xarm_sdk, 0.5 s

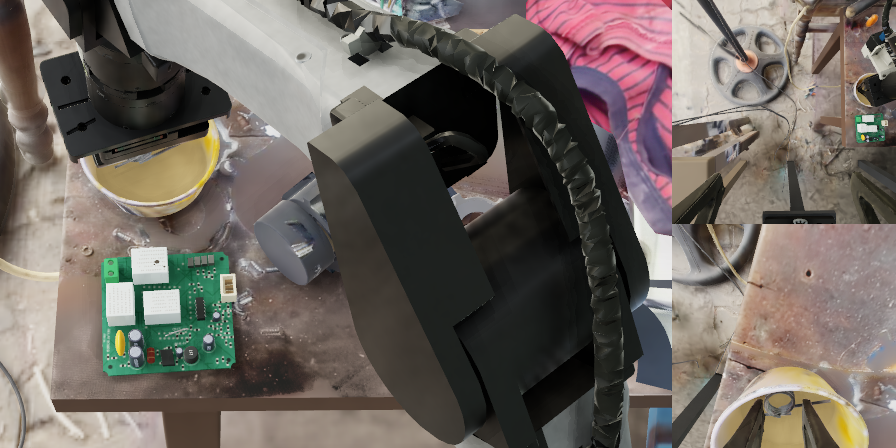R 397 41 23, 15 4 -99, 34 -94 1, 29. L 275 269 305, 46 -1 -89, 0 -100 1, 93. Camera 1 -12 712, 44 -10 -89, -4 -99 9
right.set_servo_cartesian([397.3, 40.5, 23.3, 179.5, -9.0, 19.8])
right.set_gripper_position(268)
left.set_servo_cartesian([275.5, 269.4, 305.3, 179.7, -27.2, -0.1])
left.set_gripper_position(850)

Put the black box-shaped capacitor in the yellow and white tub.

right.set_servo_cartesian([381.7, 4.2, 98.0, 178.7, -6.4, 2.1])
right.set_gripper_position(260)
left.set_servo_cartesian([275.5, 269.4, 305.4, 179.7, -27.2, -0.1])
